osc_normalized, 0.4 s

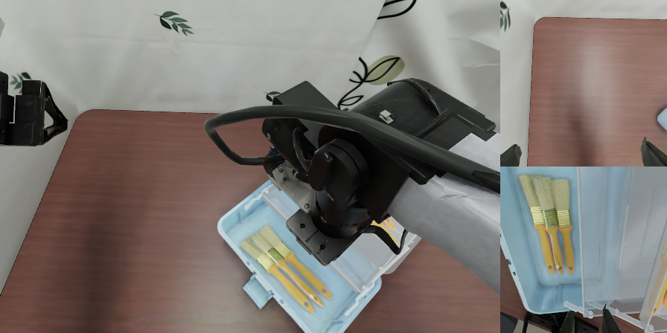R 202 -97 163, 5 -8 -100, 68 -72 10, 20. L 277 281 297, 46 1 -89, 3 -100 0, 92. Camera 74 3 573, 49 2 -87, 4 -100 0

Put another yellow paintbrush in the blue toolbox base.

[0.274, -0.253, 0.049, 0.065, 0.060, -0.067, 0.59, 0.000, 0.000, 0.000, 0.000, 0.000, 0.000, -1.00]
